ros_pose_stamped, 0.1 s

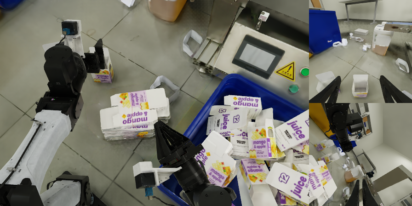R 235 115 281, 33 92 23, 32 -33 89, 8. L 323 440 249, 81 55 -21, 56 -83 0, 77. Camera 59 -5 802, 37 28 -89, 61 -79 0
right_pose: {position: {x: 0.2346, y: 0.1151, z: 0.2809}, orientation: {x: -0.235, y: -0.576, z: -0.782, w: 0.033}}
right_gripper: {position: 0.0078}
left_pose: {position: {x: 0.3234, y: 0.4403, z: 0.2493}, orientation: {x: -0.745, y: -0.228, z: -0.599, w: 0.184}}
left_gripper: {position: 0.0770}

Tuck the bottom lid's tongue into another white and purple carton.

right_pose: {position: {x: 0.2346, y: 0.1152, z: 0.2806}, orientation: {x: -0.235, y: -0.576, z: -0.782, w: 0.033}}
right_gripper: {position: 0.0090}
left_pose: {position: {x: 0.3184, y: 0.4365, z: 0.2428}, orientation: {x: -0.765, y: -0.235, z: -0.574, w: 0.175}}
left_gripper: {position: 0.0773}
